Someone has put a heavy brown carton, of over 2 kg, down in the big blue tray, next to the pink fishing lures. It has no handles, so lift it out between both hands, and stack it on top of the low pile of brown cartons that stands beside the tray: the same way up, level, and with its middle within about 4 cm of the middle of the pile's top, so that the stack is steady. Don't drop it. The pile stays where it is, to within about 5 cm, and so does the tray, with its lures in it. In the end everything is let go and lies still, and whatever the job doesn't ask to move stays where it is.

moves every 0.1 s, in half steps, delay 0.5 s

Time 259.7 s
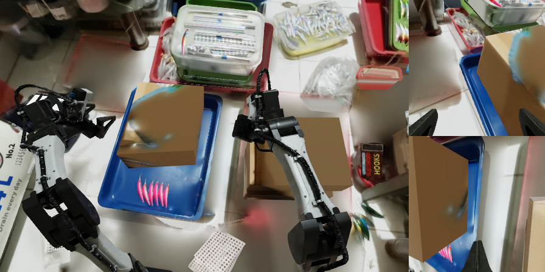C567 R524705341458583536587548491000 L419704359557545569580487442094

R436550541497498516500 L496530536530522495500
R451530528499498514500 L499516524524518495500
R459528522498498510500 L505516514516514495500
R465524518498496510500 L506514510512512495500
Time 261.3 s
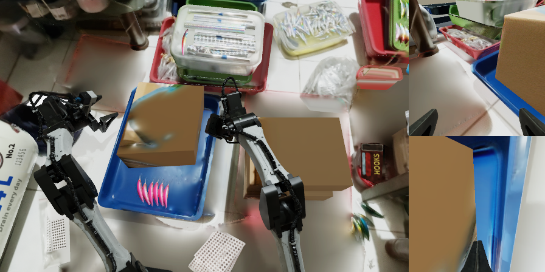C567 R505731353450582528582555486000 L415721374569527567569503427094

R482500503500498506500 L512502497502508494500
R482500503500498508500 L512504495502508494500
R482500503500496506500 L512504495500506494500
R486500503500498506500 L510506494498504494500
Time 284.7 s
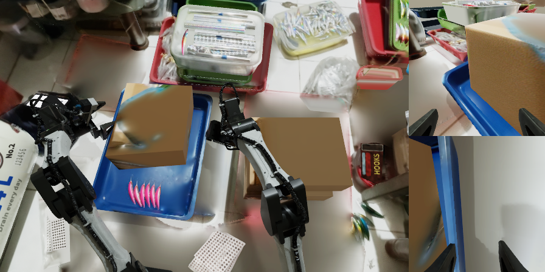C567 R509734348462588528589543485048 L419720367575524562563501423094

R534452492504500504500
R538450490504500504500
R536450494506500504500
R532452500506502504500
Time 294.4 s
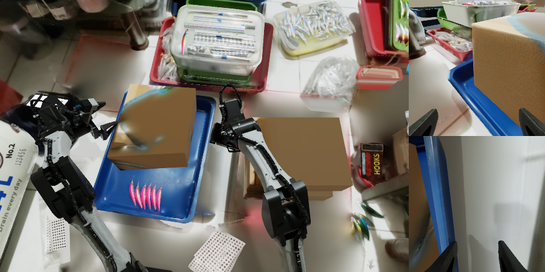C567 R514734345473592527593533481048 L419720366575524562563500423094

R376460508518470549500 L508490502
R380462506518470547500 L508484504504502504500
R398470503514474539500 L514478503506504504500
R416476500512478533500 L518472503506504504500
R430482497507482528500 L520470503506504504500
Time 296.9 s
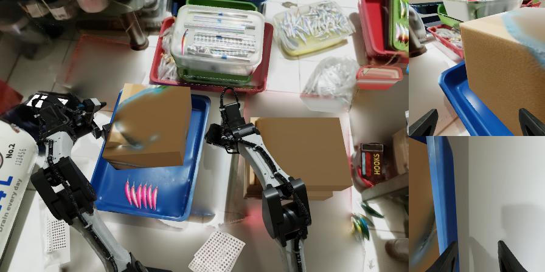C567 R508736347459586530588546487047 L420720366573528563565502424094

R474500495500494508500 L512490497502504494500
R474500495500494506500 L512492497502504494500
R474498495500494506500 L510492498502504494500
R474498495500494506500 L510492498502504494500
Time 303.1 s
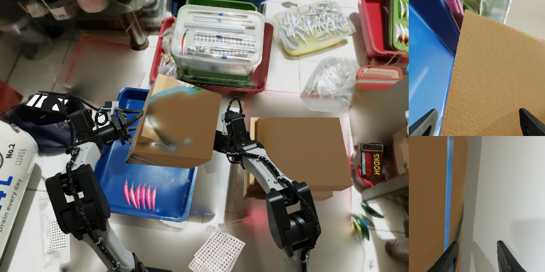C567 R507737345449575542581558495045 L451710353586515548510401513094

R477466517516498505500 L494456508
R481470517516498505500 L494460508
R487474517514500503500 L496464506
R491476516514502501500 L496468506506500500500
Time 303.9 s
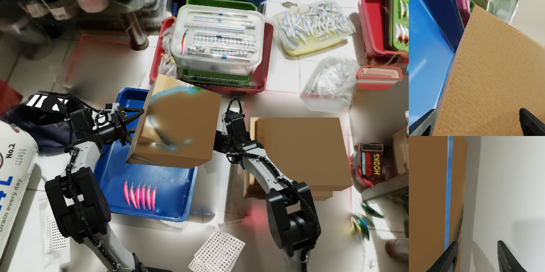C567 R507737345449575542581558495046 L452708352585519549509403523095

R499482516512504499500 L496498506
R501484516512504499500 L496502506
R501484516512504497500 L496508506
R501484516512504497500 L496512504
R501484516510504498500 L496512506
R501486516510504498500 L496510506
R501484516510504498500 L496510506
R501484516510504498500 L496510504
R501486516510504498500 L496510506
R501484516510504498500 L496510506
R501484516510504498500 L496510506
R501484516510504498500 L496510506
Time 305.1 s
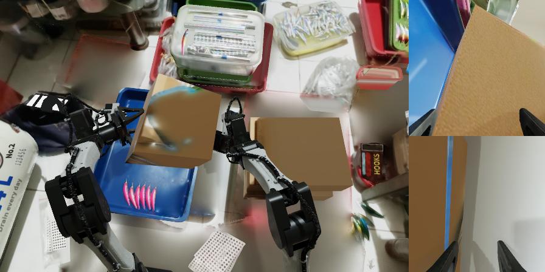C567 R507737345449575542581558495046 L452708352585519549509403523095

R501484516510504498500 L496510506
R501486516510504498500 L496510506
R501484516510504498500 L496510506
R501484516510504498500 L496510506
R501484516510504498500 L496510506
R516486507504506492496 L492504504502500500500
R530488499497510486500 L488500503498500500500
R534472500493510484485 L488500503
R540456504489510483487 L488498505
R541438510483502483476 L488500505
R537420520481496485482 L488500507
R530414531495488484486 L488500507
R520414531507480486494 L488498507
R511420525521472483491 L488498509
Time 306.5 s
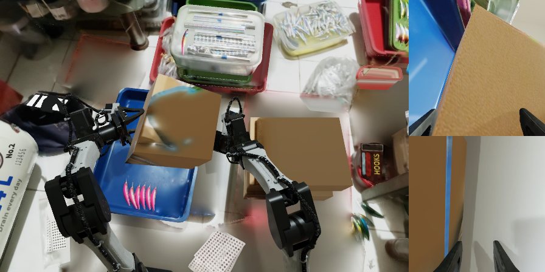C567 R507737344450577539582557493030 L452708352585520548509403523095

R509422528531464480500 L488498509
R507426528539458478500 L488498509
R507434526543456474500 L488498509
R515452515536458468500 L488498509
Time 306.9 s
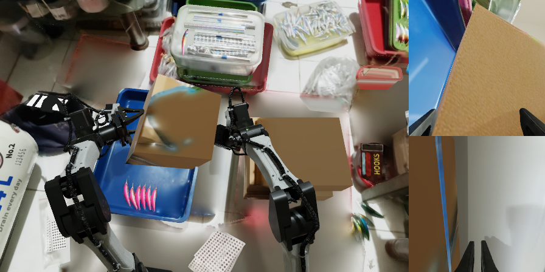C567 R512731344454585526586549489004 L452709352585520548509403524095

R532468508534462460500 L488498509
R538468506536460456500 L488498509
R536468504536458456500 L488498509
R532466502536458458514 L488500507
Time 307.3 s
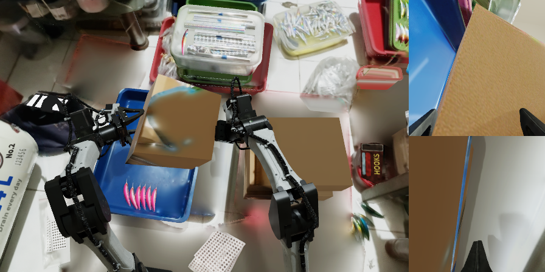C567 R511724347452583528588546513000 L452709352585520548510403524095

R530464503536456462506 L488500507
R526464499536454464500 L490498506
R520464495534452466500 L492496504
R524466495534456466508 L492496504
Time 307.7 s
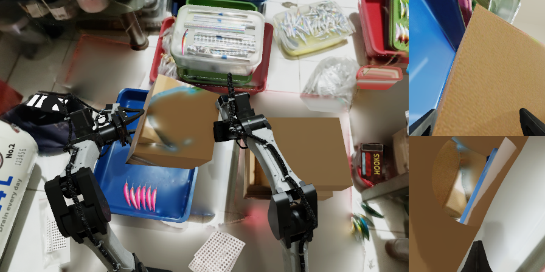C567 R512724348456585530587533535000 L452709352585520548509404525095

R524470497534456466508 L492494504
R522474495532456468518 L494494504
R520476495531454472514 L494494504
R516480491527452479529 L496494504
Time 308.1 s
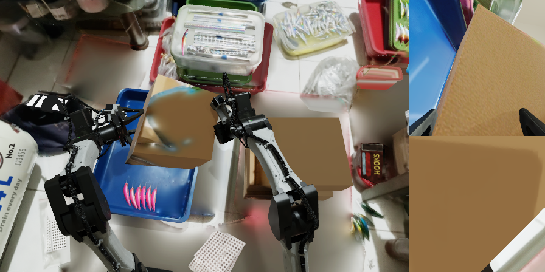C567 R513723349458585533580518558002 L452709352586520547508404526095

R509482486525450485522 L496494504
R499484482520450495529 L498494504
R493484482518452499519 L500494504
R491482486514456505521 L500494502
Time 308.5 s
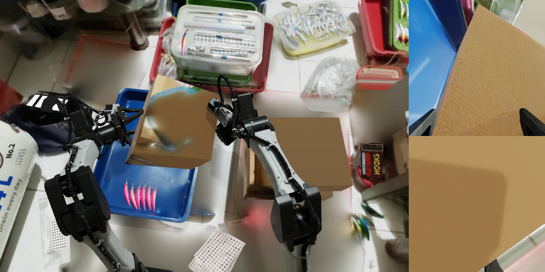C567 R515721350458583537567501574022 L452709352586520548508404526095

R489488489512460507512 L502494502
R492492492509466512516 L504494500
R494498498505470514510 L504496500
R498508502501474516512 L506496498
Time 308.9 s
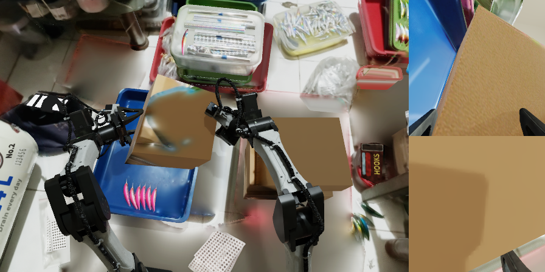C567 R514720350451579536547490587061 L451709352586520548508404526095

R502516502495478520508 L506496498
R512518497493486512500 L506496498
R514516495492492504500 L506496498
R514518497494496498500 L506498496
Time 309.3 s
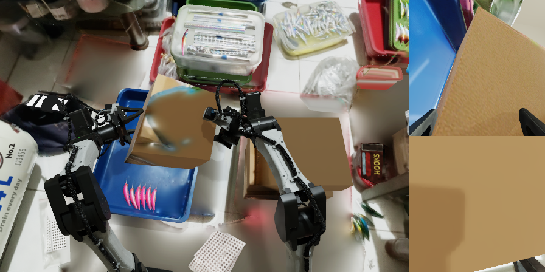C567 R511717349438572530529486595082 L451709353585520548508404526095

R514518497494498494500 L506498496
R514518497494500494500 L506498496
R514518497494500494500 L506496496
R514518495494500494500 L506496496
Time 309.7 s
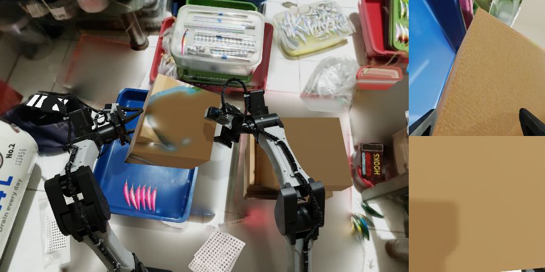C567 R509717350428565525522488597090 L451709353585520548508404526095

R514518495494502494500 L506496496
R514518495494502494500 L506496496
R512518495492504494500 L506496496
R512516497494504496500 L506496496
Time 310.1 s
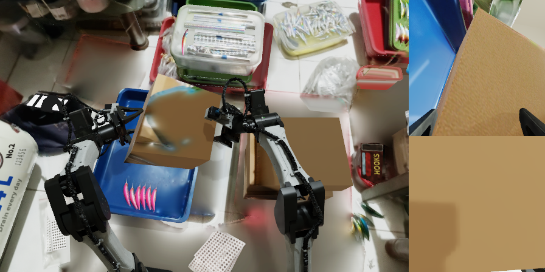C567 R509717350427564524521488597090 L451709353585519549507404526095

R512512499494504496500 L506496496
R510508502496506496500 L506496496
R510508504498506496500 L506496498
R510506506500504496500 L504498498
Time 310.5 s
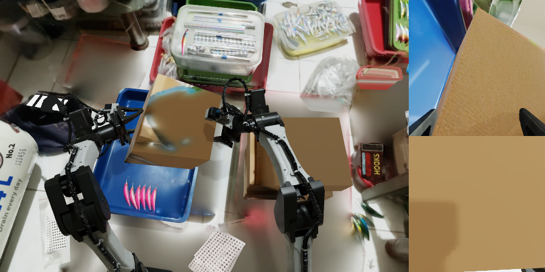C567 R509717349427565522519488597090 L451709353585519549508404525095

R510506506500504496500
R508506504
R504506504
R504504502
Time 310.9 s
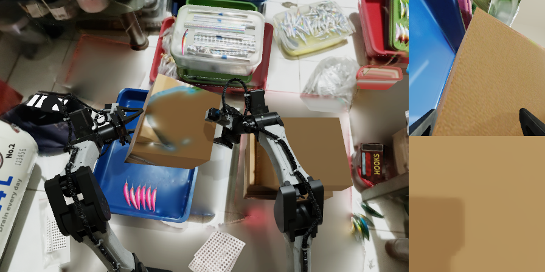C567 R509718349427565521519490598090 L451709353585519549508403524095

R504504502
R504502502
hold
hold
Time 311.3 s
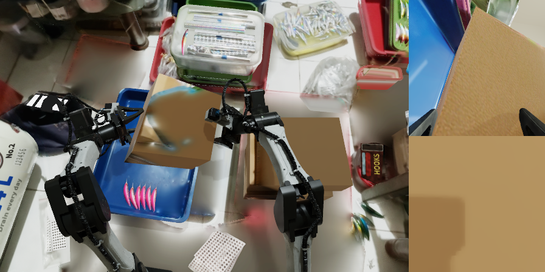C567 R509718349428566521519490598090 L452708353585519549508403524095

hold
R498494498 L506502498496502498500
R494488496 L510502496494504496500
R484476495502500504500 L514494495496504498500
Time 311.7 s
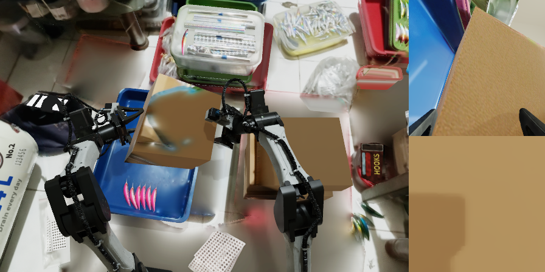C567 R510719349428566522520490597090 L452708353585519549509403523095

R476464497506498506500 L516488495498506498500
R468456496508494508500 L518480497
R462446496512492509500 L520476497502506500500
R462448496514492509500 L520474497
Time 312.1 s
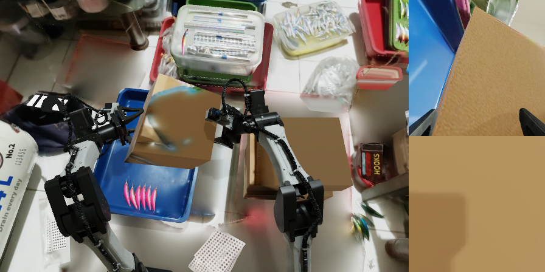C567 R510719349429567522520490597090 L452708352585519548509403523095

R464450496514492507500 L522474497500504502500
R470456497514494505500 L524478497500504504500
R474460497512496503500 L526480499498504504500
R480466497512496501500 L520482499498502504500
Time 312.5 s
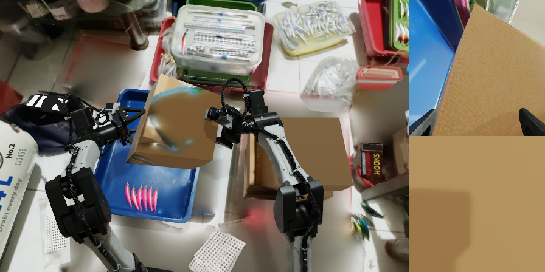C567 R510719349429567522522491597090 L453708352586520547510403523095

R482468497512498501500 L516484501
R486472497510498502500 L514488501496500502500
R486472497510498502500 L512490501
R488474497508498502500 L510490504498500502500
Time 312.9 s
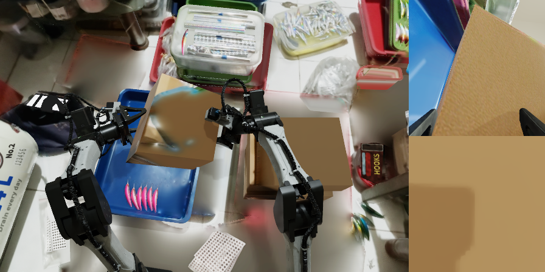C567 R510720349430568522522491597090 L454707352585523548514403522095

R492478496506500500500 L508488504
R496480496 L506488504
R496482496 L504488504
R496480496 L504488504
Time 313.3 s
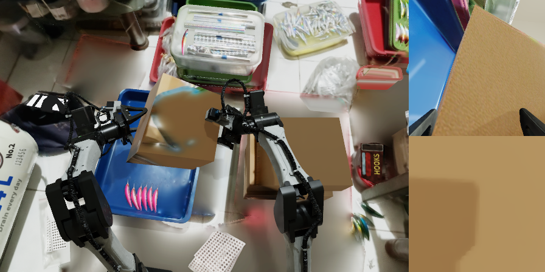C567 R511720349432569523523490597090 L454706352584525548516404522095

R494480496 L504488506
R494480494 L504490504
R494480494 L504490506
R494480494 L504490504
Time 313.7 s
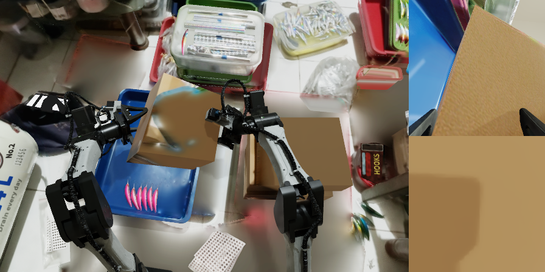C567 R511721349432570523523490597090 L455706352584525548516404522095

R494480494 L502490504
R492480494 L502492504
R492480494 L502492504
R492482494 L502492504
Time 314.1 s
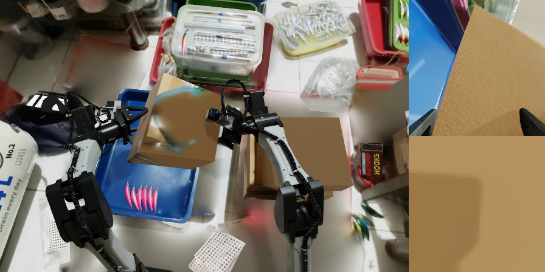C567 R511721349433570524523489597090 L455705352584526548517404522095

R492482494 L500492504
R492482494 L500494504
R492482494 L500494504
R492482494 L500494504
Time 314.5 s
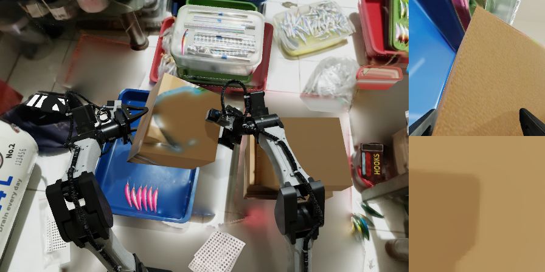C567 R512721349433570525524488596090 L455705352584526548517404524095

R492484494 L500494504
R492484496 L500494502
R492484496 L500494502
R492486496 L500494502
R492486496 L500494502
R492486498 L500494502
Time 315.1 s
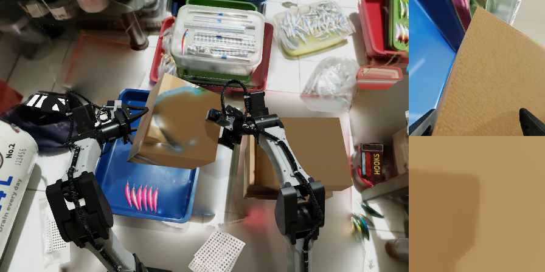C567 R512721349434570525524488596090 L455705352584527548517404524095

R492488498 L500494502
R492488498 L500494502
R492488500 L500494502
R492488500 L500494502
R492488500 L500494502
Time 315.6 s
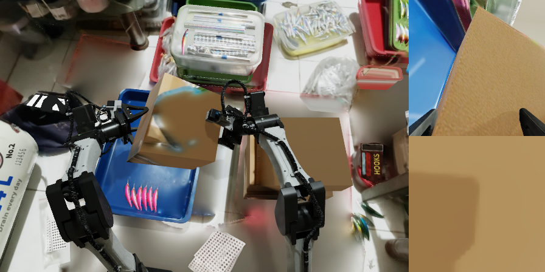C567 R512720349434570525524488596090 L455705352584527548517404524095

R492490502 L500494502
R494490502 L500494502
R494490502 L500494502
R494490502 L500494502
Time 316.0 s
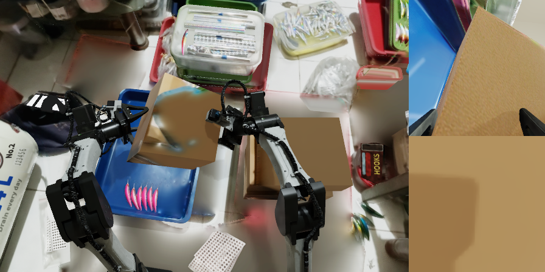C567 R512720349433570525524489596090 L455705352583527548517404525095

R494490502 L500494502
R494490502 L500494502
R494492502 L500494502
R494492502 L500494502
R494492502 L500494502
R496492502 L500494502
R496492502 L502494502
R496492502 L500494502
R496492502 L502494502
R496492502 L502494502
R496492502 L502494500
R496492504 L502494500
R496484502502500500500 L502486500
R496478502 L500478500
R498470502500498500500 L500468500500500500500
R496464504 L500462500
R496468510506498500500 L504464496
R495480514510496502500 L506470492
R493488516512496501500 L507472490502504496500
R493490518514496501500 L507472490502504496500
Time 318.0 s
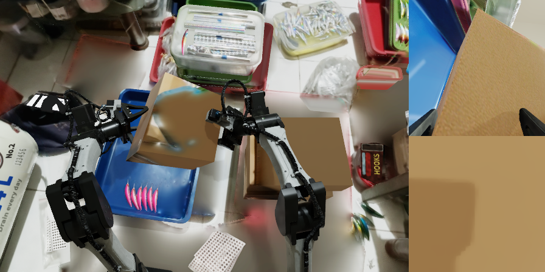C567 R512719347433571522524492597090 L454705353583528549517405525095

R493492518514496499500 L507472490502504496500
R495492518514496499500 L507472490502504496500
R495492518514496499500 L506474490502504496500
R495492518514496499500 L506476492504504496500
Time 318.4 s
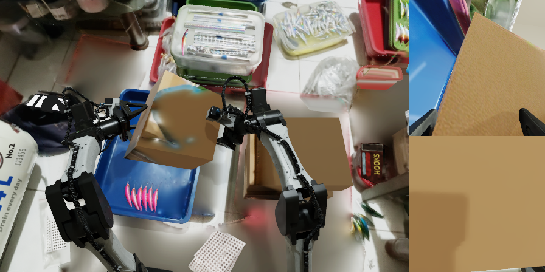C567 R512716346433572521525495597090 L454704354582529550518405526095

R495492518514496499500 L506478492504506496500
R495492518514496499500 L506480492504506496500
R495494518514496499500 L506482492504504496500
R495494518514496499500 L506484492504504494500
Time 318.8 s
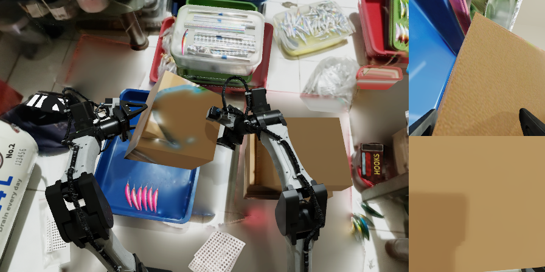C567 R512716346433572520524495597090 L454703353582530550518405527095

R495494518514496499500 L506484494504504494500
R495494518514496499500 L506484494504504494500
R495494518514496499500 L506486494504504494500
R495494518514496499500 L506488494504504494500
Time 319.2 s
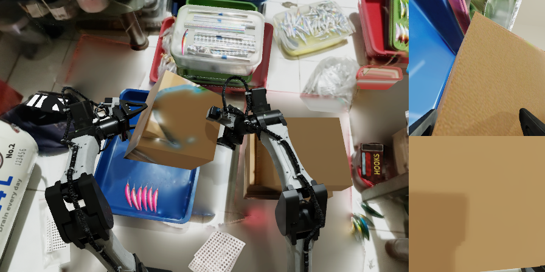C567 R512716346433572520524495597090 L454703353582530549519405527095

R495494518512496499500 L506488494504504494500
R493494518514496499500 L506488494504504494500
R493494518514496499500 L506488494504504494500
R493494520514496499500 L506488494504504494500
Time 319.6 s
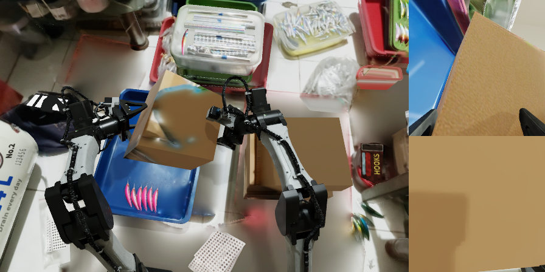C567 R512716346433572520524495597090 L454702353581530549519405527095

R493494520514496501500 L506488494504506494500
R493494520514496499500 L506488494504506494500
R493494520514496499500 L506488494504504494500
R493494520514496499500 L506488494504504494500
R493496520514496501500 L506488494504504494500
R493496520514496501500 L506488494504504494500
R479490517516494503500 L519486487501510488500
R465484512516490507500 L533482480499514484500
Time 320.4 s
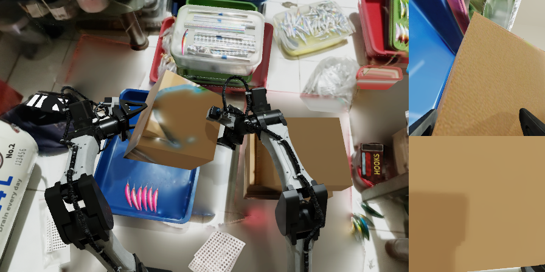C567 R512716346433572520524495597090 L454702353581530549519406527095

R454472510519486513500 L541478478497518480500
R444462511523482517500 L549474474497520478500
R443446513525482519500 L547466474497520476500
R439430513529482519500 L545456474499520476500
R437408513533482520500 L543436476497518476500
R433390515535482522500 L541414476495518476500
R431362513543480524500 L539386474491516474500
R432372511541480522500 L541400472493516474500
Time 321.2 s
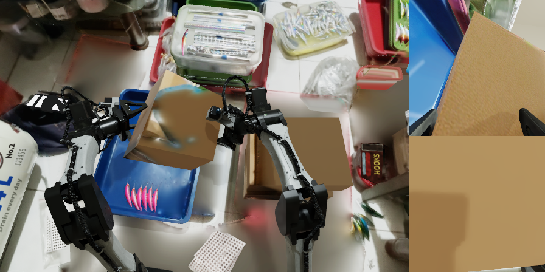C567 R512715346433572520524496597090 L454702353581530549519406527095

R432356505547480522500 L540394468487514473500
R436340495545480524500 L542390464477512471500
R438358495541480524500 L542414466475512471500
R439340491543478526500 L544404464471510471500
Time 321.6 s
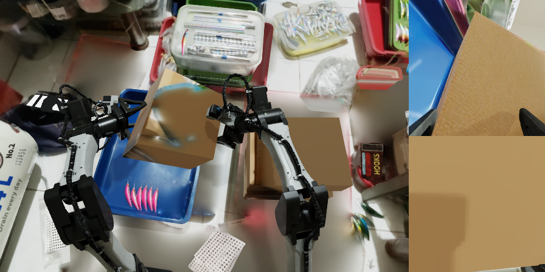C567 R512711347432570521524494597090 L454696354581531550519406528095

R440360493541478524500 L544432464473512471500
R451348486539478528500 L550418465467510472500
R451362488539478528500 L550442467471512473500
R461344482540478532500 L554424467467510474500
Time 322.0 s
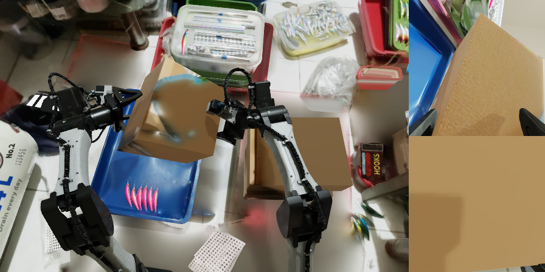C567 R511702347431567525525489596090 L453682354580531551519406528095

R461354488541480528500 L555448471471510475500
R481342481542480530500 L567436473465510476500
R479356483541482526500 L563462477469512478500
R493344476542480530500 L571446476463512478500
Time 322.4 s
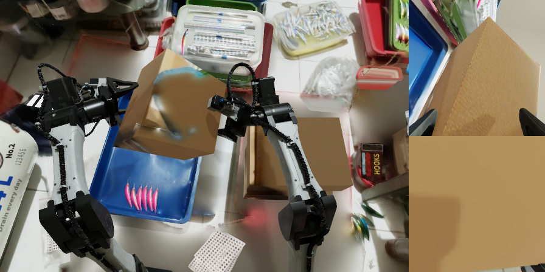C567 R511695346428564526524489596090 L454671353580532551516407533095

R513340471541484528500 L585450482461516476500
R530340464539488528500 L597452485455516474500
R521360471539488522500 L582496496455516472500
R526376469535492518500 L580530506455516474500
